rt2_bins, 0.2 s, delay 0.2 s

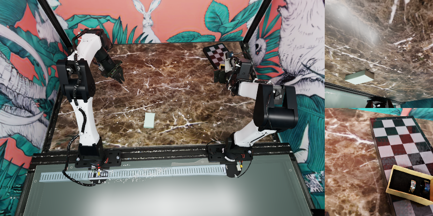R 414 -330 115, 84 2 -54, 10 -99 12, 95. L 358 200 128, -26 -41 -87, 80 -60 4, 16. Camera -182 27 844, 47 -3 -88, -5 -100 1

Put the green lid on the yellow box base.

0 116 148 129 123 136 144 0 128 128 128 128 128 128 212
